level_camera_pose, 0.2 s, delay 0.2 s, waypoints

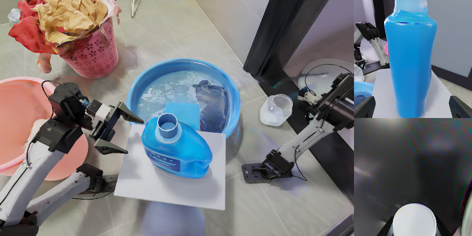R 619 817 441, 1 100 0, 83 -1 56, 43. L -131 477 203, 93 1 -37, -37 -2 -93, 91. Camera 840, -2 88 47, 100 2 0
R655704360501600500583499556043 L467619301593501463463498407091

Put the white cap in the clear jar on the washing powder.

R655704360501600500592500538079 L467619301593501463463498407092
